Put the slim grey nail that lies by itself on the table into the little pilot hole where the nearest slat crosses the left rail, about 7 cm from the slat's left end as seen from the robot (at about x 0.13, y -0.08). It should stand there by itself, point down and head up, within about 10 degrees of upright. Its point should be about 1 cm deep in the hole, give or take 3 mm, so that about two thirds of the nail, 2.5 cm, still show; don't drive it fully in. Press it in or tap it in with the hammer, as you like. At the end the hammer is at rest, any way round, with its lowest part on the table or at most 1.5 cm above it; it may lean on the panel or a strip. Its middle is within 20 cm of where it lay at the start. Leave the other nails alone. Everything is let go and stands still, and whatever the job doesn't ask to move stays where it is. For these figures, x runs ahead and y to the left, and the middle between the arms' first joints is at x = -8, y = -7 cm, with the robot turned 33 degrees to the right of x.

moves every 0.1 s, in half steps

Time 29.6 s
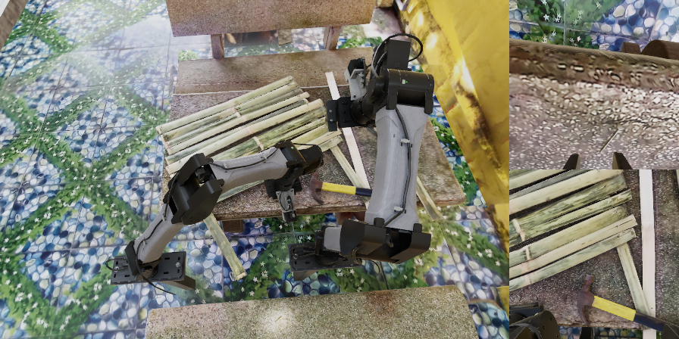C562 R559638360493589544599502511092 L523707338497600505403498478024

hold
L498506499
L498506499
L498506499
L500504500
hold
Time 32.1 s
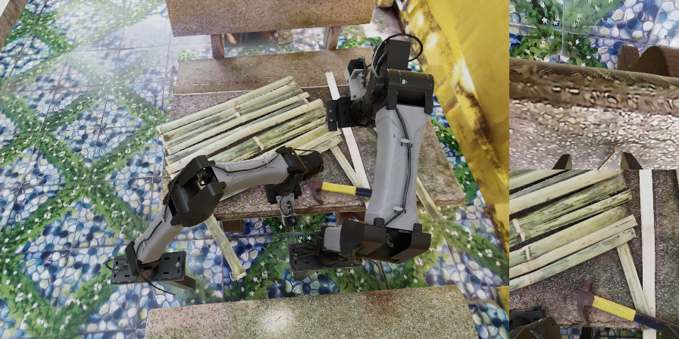C562 R559638360493589544599502511092 L523709335496600505403498477035

L507520495
L507520495
L507520495
L505518497499500502474
L504514501499500502474
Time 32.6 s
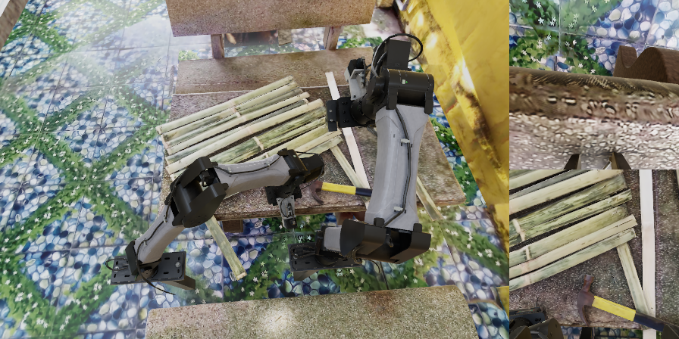C562 R559638360493589544599502511092 L523711334494600505403495477016

L505508504500500500486
L510508503
L509508502
L507506501
L504506501
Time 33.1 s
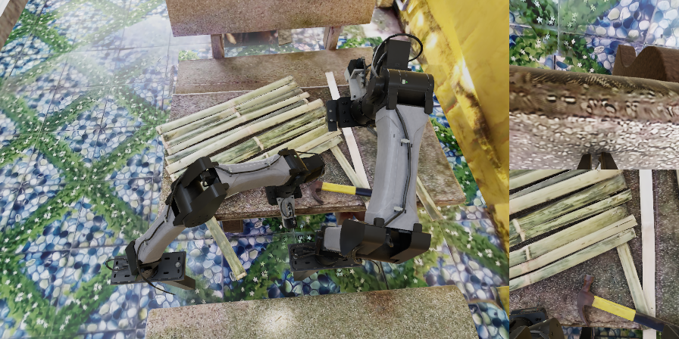C562 R559638360493589544599502511092 L523711334494600505403495477008

L504506501
L504506501
L504506501
L504506501
L504506501
L504506501
L504506501
L504506501
L504506501
L504506501
L504506501
L504506501
L504496501501500496500
L504486501501500493500
L504480501501500493500
L504474501502500491500
L502472507501510493510
L498472511501518493510
